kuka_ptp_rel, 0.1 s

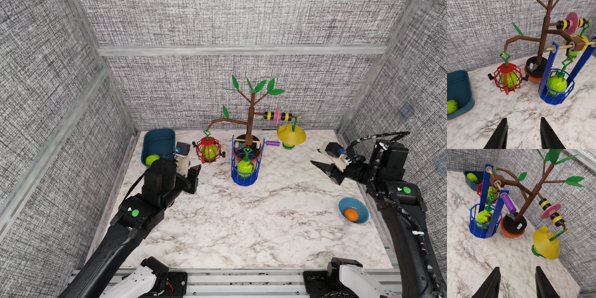R joints -7 58 67 -39 -43 -50, 295 -227 343, 72 59 -37, 70 -57 44, 39. L joints -29 50 60 -33 -7 -4, 274 169 329, 85 -35 -39, -38 -93 1, 34. Camera -123 70 887, 64 0 -77, 0 -100 -1

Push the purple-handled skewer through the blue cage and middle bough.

R: GRIP(40.2)
L: PTP_REL {A1 -0.07, A2 -0.10, A3 -0.18, A4 0.22, A5 -0.17, A6 0.28}
